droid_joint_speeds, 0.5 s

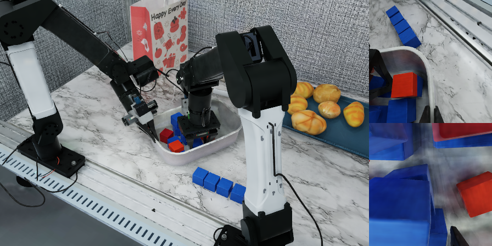R joints 50 111 72 -49 0 3, 227 -33 31, 4 3 -100, 73 -69 0, 44. L joints -30 89 37 -24 50 92, 158 64 64, -25 -74 -63, -83 50 -26, 6. Camera -366 -326 658, 67 38 -64, 49 -87 0

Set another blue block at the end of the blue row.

[0.00, 0.00, 0.00, 0.00, 0.00, 0.00, 0.54, 0.00, 0.00, 0.00, 0.00, 0.00, 0.00, 0.99]
